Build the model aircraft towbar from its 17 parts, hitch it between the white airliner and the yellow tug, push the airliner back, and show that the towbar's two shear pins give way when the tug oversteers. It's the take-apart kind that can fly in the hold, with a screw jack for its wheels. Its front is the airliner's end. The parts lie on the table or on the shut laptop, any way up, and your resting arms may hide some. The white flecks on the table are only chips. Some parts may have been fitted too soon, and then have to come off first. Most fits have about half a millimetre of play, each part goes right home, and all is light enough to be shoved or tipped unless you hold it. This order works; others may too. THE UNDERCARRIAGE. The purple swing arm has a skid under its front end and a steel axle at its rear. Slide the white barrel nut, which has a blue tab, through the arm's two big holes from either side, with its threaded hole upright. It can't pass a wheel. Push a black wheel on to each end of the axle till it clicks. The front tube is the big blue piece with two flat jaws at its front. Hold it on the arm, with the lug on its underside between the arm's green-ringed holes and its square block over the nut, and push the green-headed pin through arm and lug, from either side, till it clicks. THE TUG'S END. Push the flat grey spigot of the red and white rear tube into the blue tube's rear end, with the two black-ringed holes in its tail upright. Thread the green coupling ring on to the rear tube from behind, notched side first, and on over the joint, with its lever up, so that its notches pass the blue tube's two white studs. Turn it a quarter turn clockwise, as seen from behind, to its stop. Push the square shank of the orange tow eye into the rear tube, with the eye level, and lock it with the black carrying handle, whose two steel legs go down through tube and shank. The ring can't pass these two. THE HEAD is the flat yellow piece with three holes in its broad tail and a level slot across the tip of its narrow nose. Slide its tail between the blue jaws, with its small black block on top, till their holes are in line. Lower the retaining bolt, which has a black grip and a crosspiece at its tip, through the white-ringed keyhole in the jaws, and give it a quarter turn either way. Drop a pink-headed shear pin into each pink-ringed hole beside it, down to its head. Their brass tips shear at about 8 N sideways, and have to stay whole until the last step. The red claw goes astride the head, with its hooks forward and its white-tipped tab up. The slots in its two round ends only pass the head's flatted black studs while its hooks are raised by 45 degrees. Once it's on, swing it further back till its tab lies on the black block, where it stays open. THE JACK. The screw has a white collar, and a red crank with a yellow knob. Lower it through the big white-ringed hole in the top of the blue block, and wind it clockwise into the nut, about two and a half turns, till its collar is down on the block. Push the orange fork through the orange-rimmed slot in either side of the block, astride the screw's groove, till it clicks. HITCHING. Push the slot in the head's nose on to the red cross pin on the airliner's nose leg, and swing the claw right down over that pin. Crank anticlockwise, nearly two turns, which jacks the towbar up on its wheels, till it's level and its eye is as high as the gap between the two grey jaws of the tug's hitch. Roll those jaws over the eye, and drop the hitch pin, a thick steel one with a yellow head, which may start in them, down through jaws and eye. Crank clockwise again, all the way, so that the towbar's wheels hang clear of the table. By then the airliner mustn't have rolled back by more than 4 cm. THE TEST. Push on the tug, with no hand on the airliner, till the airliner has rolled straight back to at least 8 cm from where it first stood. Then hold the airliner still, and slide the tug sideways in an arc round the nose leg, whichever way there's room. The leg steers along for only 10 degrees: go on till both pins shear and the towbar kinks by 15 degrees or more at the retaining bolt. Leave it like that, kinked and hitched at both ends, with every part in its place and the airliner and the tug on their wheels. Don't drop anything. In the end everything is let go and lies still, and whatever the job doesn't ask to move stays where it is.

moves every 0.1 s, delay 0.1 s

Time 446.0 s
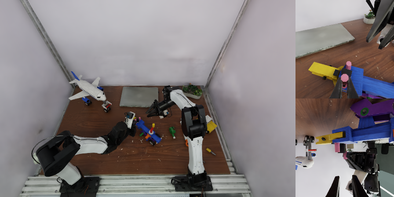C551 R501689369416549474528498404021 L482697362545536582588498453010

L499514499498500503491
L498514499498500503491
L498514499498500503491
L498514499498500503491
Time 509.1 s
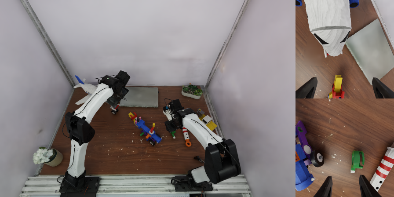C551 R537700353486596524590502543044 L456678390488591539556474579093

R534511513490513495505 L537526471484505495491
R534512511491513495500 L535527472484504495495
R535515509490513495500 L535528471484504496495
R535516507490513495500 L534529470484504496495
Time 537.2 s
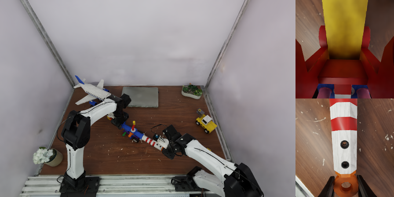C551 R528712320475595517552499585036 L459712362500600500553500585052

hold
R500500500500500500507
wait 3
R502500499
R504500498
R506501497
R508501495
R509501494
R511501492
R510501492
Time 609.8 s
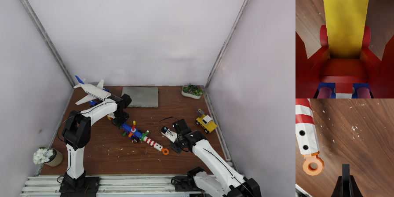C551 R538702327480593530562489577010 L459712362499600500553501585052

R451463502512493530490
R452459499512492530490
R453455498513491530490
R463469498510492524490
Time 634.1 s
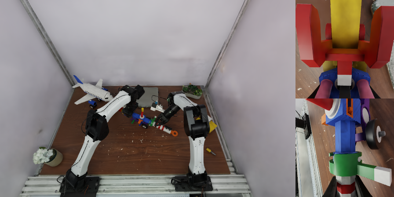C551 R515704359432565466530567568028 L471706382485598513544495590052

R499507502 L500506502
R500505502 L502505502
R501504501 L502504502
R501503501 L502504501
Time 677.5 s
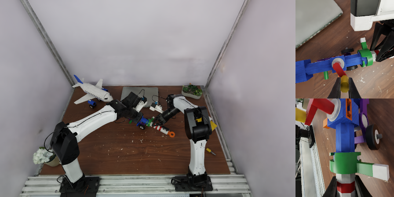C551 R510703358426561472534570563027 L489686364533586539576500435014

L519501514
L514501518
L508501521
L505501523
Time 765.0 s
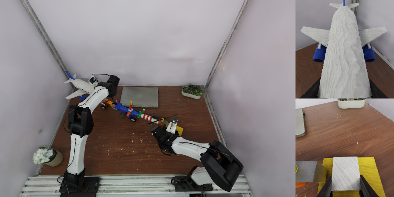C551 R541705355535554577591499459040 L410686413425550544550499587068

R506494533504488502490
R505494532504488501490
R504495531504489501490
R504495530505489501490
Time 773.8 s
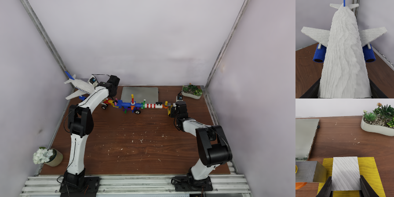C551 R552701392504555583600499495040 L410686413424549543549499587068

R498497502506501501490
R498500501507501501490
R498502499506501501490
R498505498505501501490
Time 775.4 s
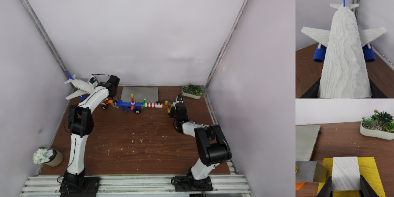C551 R551700392505549587600500494040 L410686413424549543549499587068

R499495503
R500495505
R501495508
R502495512502498500490
R502493516503496500490
R501489521504495500490
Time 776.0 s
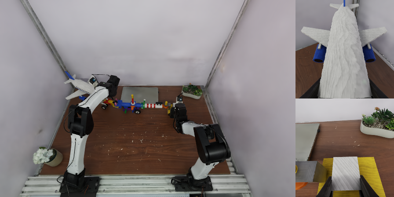C551 R551703392505551586600500494040 L410686413424549543549499587068

R500484526505494500490
R500480529506494500490
R500479529506493500490
R500480527506493500490
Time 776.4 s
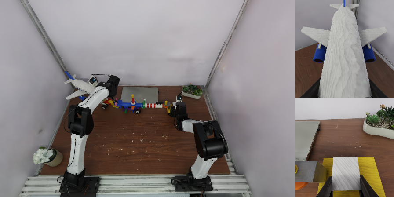C551 R552705397501552586600500499040 L410686413424549543549499587068

R499481525506494500490
R499481522506494500490
R500481521506495500490
R500480521506495500490
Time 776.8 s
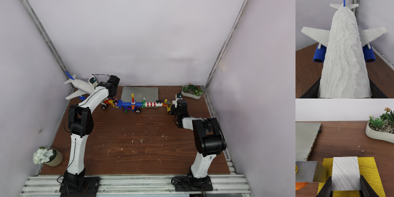C551 R552705400498552586600500502040 L410686413424549543549499587068

R500479521506496500490
R500479521506496500490
R500480520505496500490
R500481517505496500490
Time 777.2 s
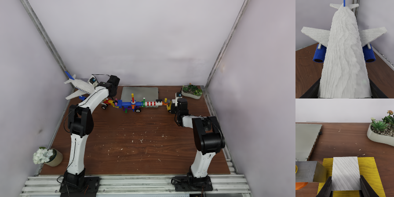C551 R552705403496551586600500504040 L410686413424549543549499587068

R500481514505497500490
R500482511505497501490
R500482511505498501490
R500482511505498501490
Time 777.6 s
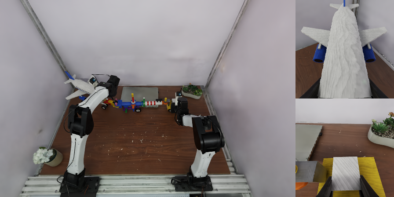C551 R552704404496551586600500505040 L410686413424549543549499587068

R500482511505498501490
R500483510504498501490
R500486508503499500490
R500492504
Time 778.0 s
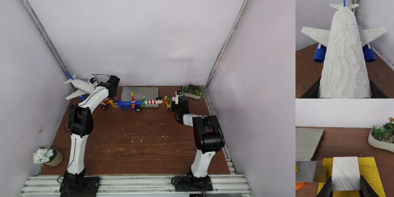C551 R552701407494548588600500507040 L410686413424549543549499587068

R501498500
hold
hold
hold
hold
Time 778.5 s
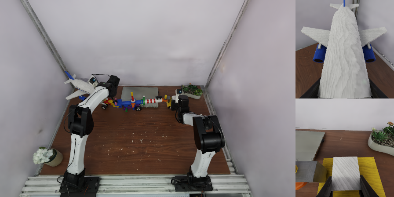C551 R551700407494547588600500507040 L410686413424549543549499587068

hold
hold
hold
R501503500497500500490
R501506502495500500490
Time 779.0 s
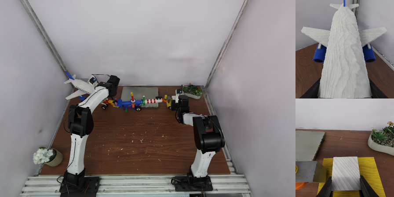C551 R551700407494548588600500507040 L410686413424549543549499587068

R501508502495500500490
R501508502497500500490
R501511502
R501513501
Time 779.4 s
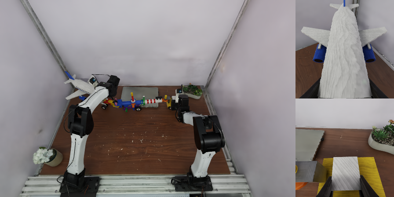C551 R552701407493550586600500507040 L410686413424549543549499587068

R501514501
R501513500498501500490
R501512500
R501512500
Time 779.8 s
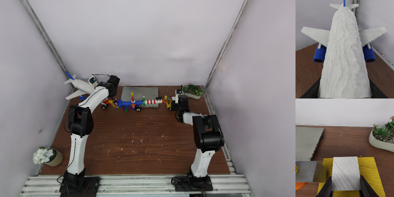C551 R552703407494551586600500507040 L410686413424549543549499587068

R500512500498500500490
R500512499
R500511499
R501510499
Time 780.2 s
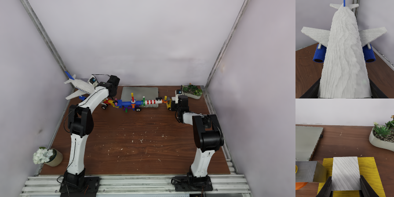C551 R552703407494552585600500507040 L410686413424549543549499587068

R501510499
R501510499
R501510499
R501509499
R501506499
R501503499
R501503499
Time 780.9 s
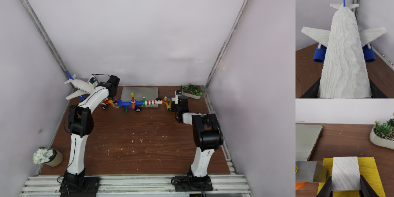C551 R552705407494552585600500507040 L410686413424549543549499587068

R500503499
R500503499
R500503499
R500504498
R500504498
R500505498
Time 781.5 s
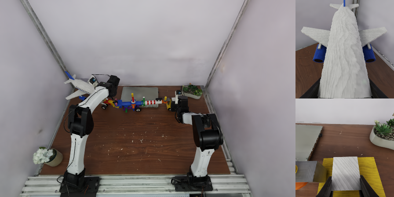C551 R552705407493552585600500507040 L410686413424549543549499587068

R500506499 L501500501
R500506499
R500506498
R500506498498500500514 L501500501498501499527
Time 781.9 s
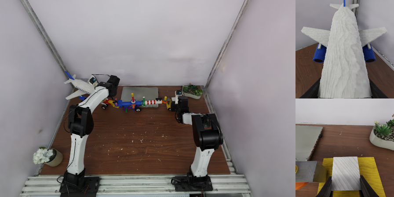C551 R552705407493551586600500507040 L410686413424549543549499587068

R500506498498500500512 L501500501498501500527
R500507497497500500509 L501496501499502500516
R500524488488500499500 L500485501
R500533484485500498500 L499481501503501501500
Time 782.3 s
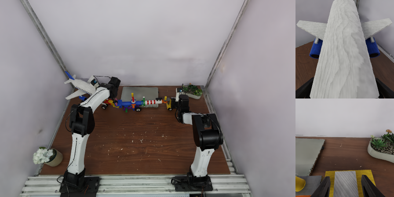C551 R552698411493540591600501507051 L411691413425551541549502587094

R500534484484500498500 L499481501503501501500
R500533484485500498500 L499481501503501500500
R501531485485500498500 L499482501504500500500
R502524481487500498500 L500483501504500500500
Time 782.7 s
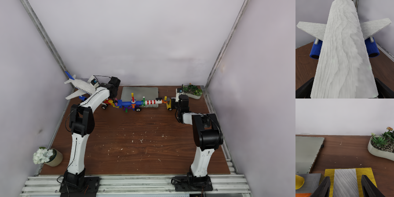C551 R552700410493543590600501507051 L411690413425551542550502587094

R502516476489500499500 L500489501503500500500
R502506473492500499500 L505490497
R502497471494500499500 L511488493
R501490472495500499500 L515481490
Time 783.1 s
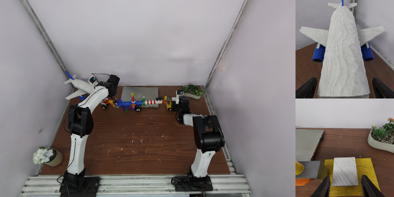C551 R552701406494548588600501507051 L411685413426550544550499586094

R500488470494499499500 L518476486
R500488469493499499500 L518474483498498502500
R501489468492500499500 L516475480496498503500
R500500474492500499500 L508491484494497504500
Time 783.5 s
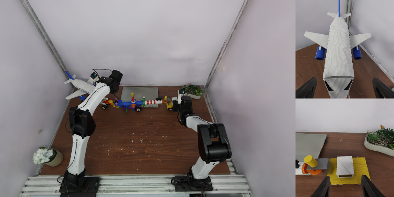C551 R553691400494545589600501507051 L418671412428550549552492585094

R500512481491500499500 L502514488491497505500
R499522486490500499500 L497533493488497506500
R499524488490500499500 L497536496489498506500
R499521489492500499500 L498531498491498505500
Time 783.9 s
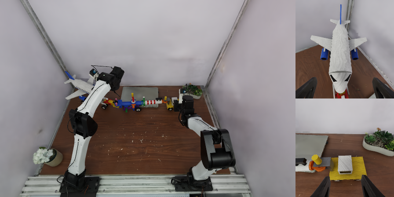C551 R553687397494546589600501507051 L421664408428549549552492585094

R499520490492499499500 L498528499493498504500
R499516491493499499500 L499521500495498503500
R499509495496499499500 L499513500497499502500
R499505497 L499506500
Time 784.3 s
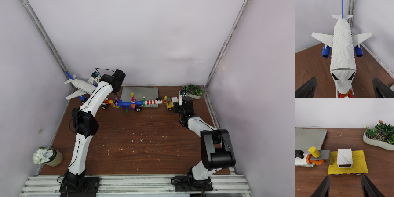C551 R553691394494551586600501507051 L420671408426550545551498586094

R499502499
hold
R499498501
R499498501
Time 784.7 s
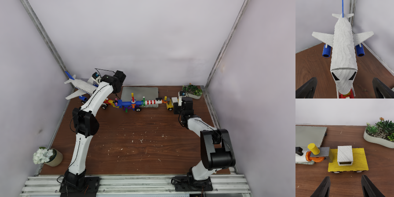C551 R553693394494552585600501507051 L420672408425550544550499586094

hold
R500498501
hold
hold
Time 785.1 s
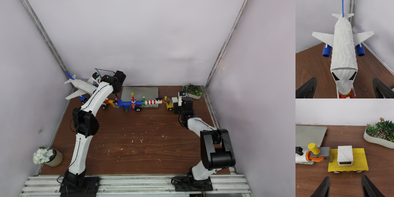C551 R553693394494552585600500507051 L420672408425550544550499586094

hold
hold
hold
hold
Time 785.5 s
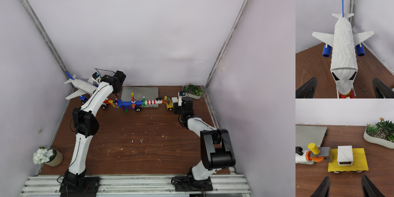C551 R553693394494552585600500507051 L420672408425550544550499586094

hold
hold
hold
hold
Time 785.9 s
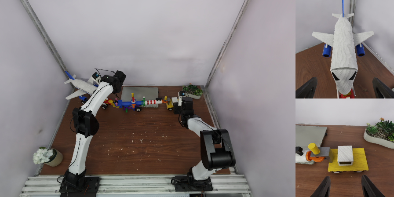C551 R553693394494552585600500507051 L420672408425550544550499586094

done
